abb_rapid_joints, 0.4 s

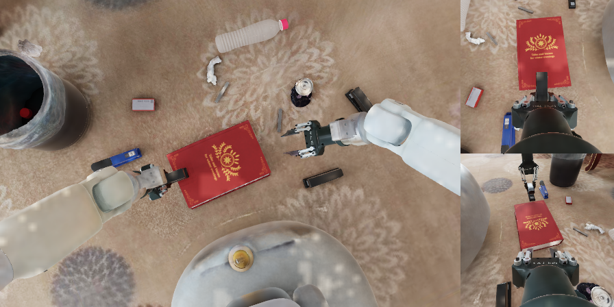R joints -30 32 -41 80 24 3 -38, 374 -205 144, 12 62 -77, 98 -18 0, 46. L joints -20 -60 112 -83 -56 14 14, 387 141 106, 0 -26 -97, -100 -2 0, 30. Camera 333 -23 1120, 7 -3 -100, -31 -95 1
T_ROB_R: MoveAbsJ [-30.2,32.0,-41.4,79.8,24.0,3.2,-38.1], vmax, fine, tool0;
T_ROB_R: g_MoveTo 45.9;
T_ROB_L: MoveAbsJ [-20.2,-59.7,111.5,-83.3,-55.7,14.2,13.7], vmax, fine, tool0;
T_ROB_L: g_MoveTo 30.1;

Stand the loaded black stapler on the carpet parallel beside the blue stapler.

T_ROB_R: MoveAbsJ [-41.6,22.9,-32.9,83.0,34.5,-8.9,-25.9], vmax, fine, tool0;
T_ROB_R: g_MoveTo 45.6;
T_ROB_L: MoveAbsJ [-20.3,-50.7,113.1,-73.6,-45.1,1.3,24.4], vmax, fine, tool0;
T_ROB_L: g_MoveTo 0.0;
